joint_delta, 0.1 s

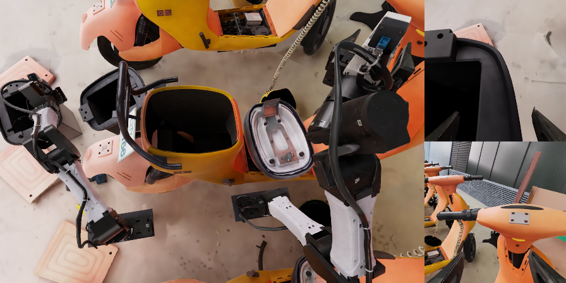R joints 12 63 97 -23 54 -27, 261 -342 1012, 74 -66 13, -67 -68 29, 71. L joints 28 173 136 -5 2 9, 617 580 322, 68 32 -66, 35 -93 -9, 79. Camera 51 2 1321, 24 -11 -96, -15 -98 8

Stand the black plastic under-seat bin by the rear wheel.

R500500500500500500501 L502513492486513481501
